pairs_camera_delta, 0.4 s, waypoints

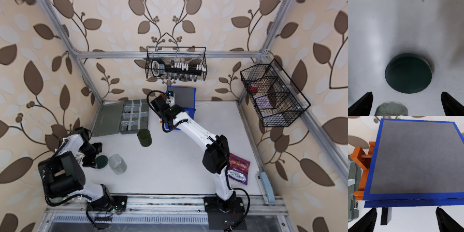R -10 -32 870, 15 -20 97, 99 7 -14, 81. L -452 254 879, 3 64 77, -5 -77 64, 94. Camera 895, -2 -63 -78

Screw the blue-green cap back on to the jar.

R: position x=-39 y=+51 z=-24 rotation rx=+2.4 ry=-11.2 rz=-6.7 grip=+13 | L: position x=-1 y=+8 z=+14 rotation rx=+0.6 ry=-0.3 rz=+0.3 grip=+1
